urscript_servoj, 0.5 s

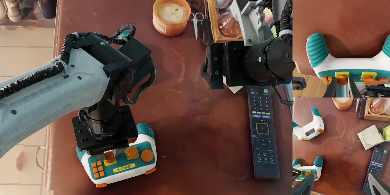R joints 2 76 73 -62 -11 -3, 302 -191 202, 40 20 -89, 15 -98 -15, 89. L joints -41 104 74 -68 11 -54, 202 18 64, -22 -5 -97, 25 -97 -1, 19. Camera 3 0 703, 44 -8 -89, -4 -100 7
servoj([0.0270, 1.3237, 1.2680, -1.0872, -0.1889, -0.0469]) # right
rq_move(13) # right
servoj([-0.7069, 1.8142, 1.2836, -1.1819, 0.1835, -0.9428]) # left
rq_move(204) # left

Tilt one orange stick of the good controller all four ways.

rq_move(12) # right
servoj([-0.8045, 1.7165, 1.1928, -1.0663, 0.0147, -1.0564]) # left
rq_move(219) # left
